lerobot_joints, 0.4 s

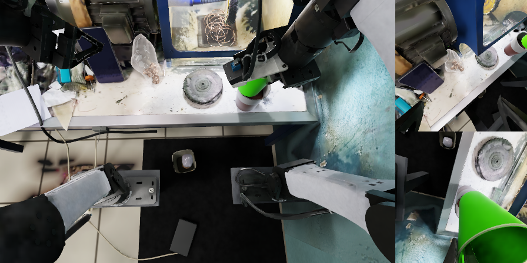R joints 13 76 79 -88 -4 -94, 210 -150 600, 8 9 -99, 95 29 10, 7. L joints 21 73 84 -80 36 50, 265 208 669, 48 -44 -76, -61 -79 7, 91. Camera -8 1 975, 28 -1 -96, -3 -100 0
{"right_j1.pos": 12.9, "right_j2.pos": 75.9, "right_j3.pos": 79.4, "right_j4.pos": -88.3, "right_j5.pos": -3.7, "right_j6.pos": -93.8, "right_grip.pos": 8, "left_j1.pos": 21.0, "left_j2.pos": 72.9, "left_j3.pos": 83.6, "left_j4.pos": -80.3, "left_j5.pos": 36.0, "left_j6.pos": 50.5, "left_grip.pos": 99}

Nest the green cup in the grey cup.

{"right_j1.pos": 12.2, "right_j2.pos": 76.7, "right_j3.pos": 80.4, "right_j4.pos": -88.9, "right_j5.pos": -0.7, "right_j6.pos": -97.7, "right_grip.pos": 3, "left_j1.pos": 13.4, "left_j2.pos": 76.1, "left_j3.pos": 97.5, "left_j4.pos": -83.8, "left_j5.pos": 10.8, "left_j6.pos": 15.2, "left_grip.pos": 100}
